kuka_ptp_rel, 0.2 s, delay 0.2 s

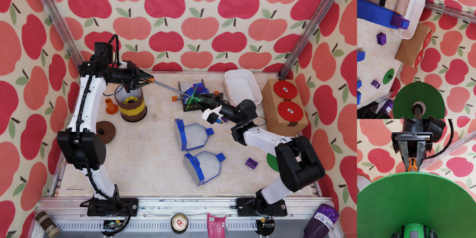R joints 23 91 45 63 -46 -48, 343 -28 304, 34 92 18, 42 -32 85, 26. L joints -1 105 111 -61 58 -56, 416 151 331, 28 -85 -44, 41 -31 86, 20. Camera -141 50 963, 51 -1 -86, 0 -100 1

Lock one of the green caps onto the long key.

R: PTP_REL {A1 0.05, A2 -0.07, A3 0.06, A4 -0.16, A5 0.07, A6 -0.03}
R: GRIP(0.0)
L: PTP_REL {A1 0.04, A2 0.34, A3 0.19, A4 -0.11, A5 0.20, A6 0.05}
L: GRIP(0.0)
